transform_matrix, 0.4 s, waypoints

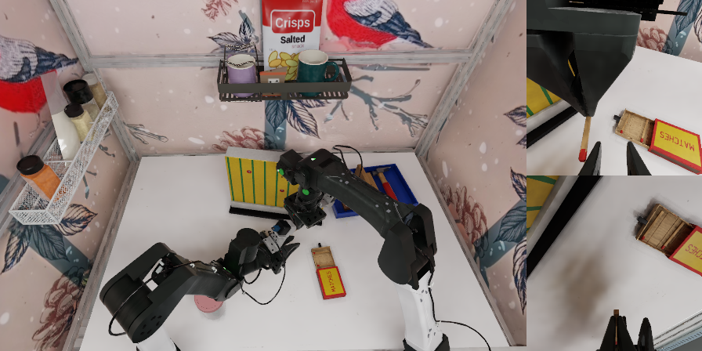R 327 -39 145, -3 9 -100, -83 -56 -2, 3. L 288 -20 121, 49 -82 -30, -85 -53 3, 24. Camera -121 64 888, 65 0 -76, -2 -100 -1
right matrix: 0.561 -0.827 -0.032 0.327 -0.823 -0.562 0.086 -0.039 -0.089 -0.022 -0.996 0.145; gripper: 0.003
left matrix: 0.180 -0.850 0.494 0.288 -0.239 -0.526 -0.816 -0.020 0.954 0.029 -0.298 0.121; gripper: 0.024

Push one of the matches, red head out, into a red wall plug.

right matrix: 0.559 -0.828 -0.039 0.325 -0.825 -0.561 0.075 -0.045 -0.084 -0.009 -0.996 0.147; gripper: 0.000
left matrix: 0.209 -0.830 0.518 0.291 -0.266 -0.558 -0.786 -0.013 0.941 0.027 -0.337 0.111
